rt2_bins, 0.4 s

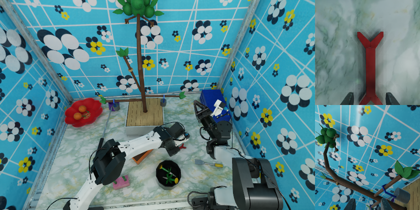R 398 -266 289, 90 37 24, 34 -24 -91, 29. L 280 -159 35, 13 -32 -94, -93 -37 0, 36. Camera -65 -43 839, 65 -4 -76, -7 -100 -1

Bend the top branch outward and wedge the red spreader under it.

0 128 128 128 128 128 128 174 129 127 121 130 129 128 156
